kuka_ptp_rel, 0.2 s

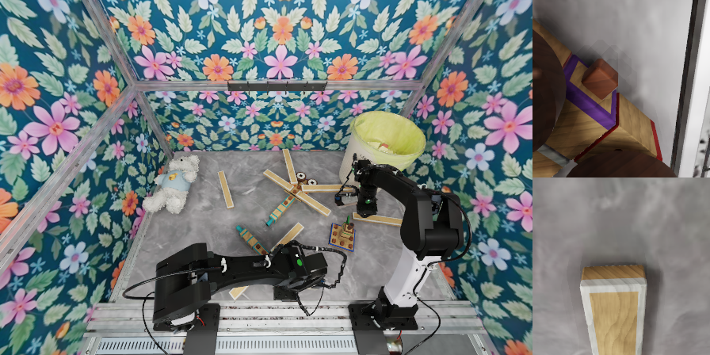R joints 0 112 83 -61 14 -79, 359 -348 63, -3 -26 -97, 98 -18 1, 46. L joints -75 102 70 -57 0 16, 82 4 58, 0 1 -100, -100 2 0, 51. Camera -46 62 799, 62 0 -78, 0 -100 0

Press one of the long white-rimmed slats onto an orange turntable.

R: PTP_REL {A1 -0.38, A2 0.97, A3 -1.79, A4 2.30, A5 0.33, A6 0.02}
R: GRIP(45.5)
L: PTP_REL {A1 0.13, A2 -0.21, A3 -0.07, A4 -0.15, A5 0.18, A6 0.02}
L: GRIP(10.5)
